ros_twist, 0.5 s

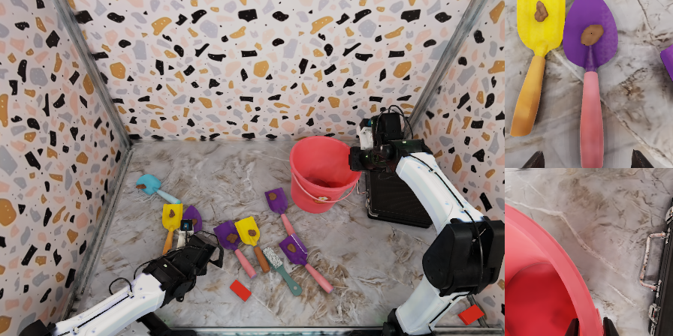R 450 -257 221, 58 12 -81, 4 -99 -12, 16. L 220 243 77, 64 15 -75, 11 -99 -11, 57. Camera -132 58 876, 65 0 -76, 0 -100 0

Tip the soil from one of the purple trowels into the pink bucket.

right_twist: {linear: {x: 0.000, y: 0.001, z: 0.000}, angular: {x: 0.00, y: -0.01, z: 0.01}}
right_gripper: {position: 0.000}
left_twist: {linear: {x: 0.001, y: 0.001, z: 0.000}, angular: {x: 0.01, y: 0.00, z: 0.00}}
left_gripper: {position: 0.057}
